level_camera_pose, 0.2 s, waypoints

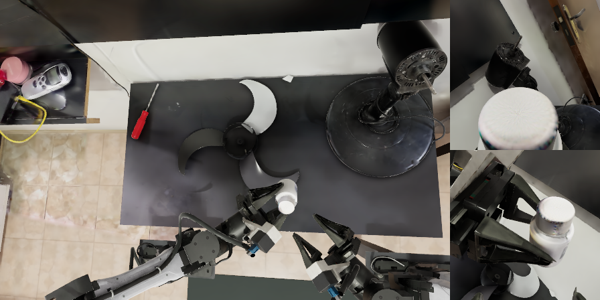R 35 753 -35, -69 -3 72, 65 -47 60, 60. L -10 737 33, 84 -9 54, 51 49 -70, 43. Camera 1081, -18 97 18, 98 18 0
R509688241431497572565453560060 L498684258584491554551549430043

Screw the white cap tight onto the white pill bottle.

R512685241433493574569457558060 L486688270577494564559546434000
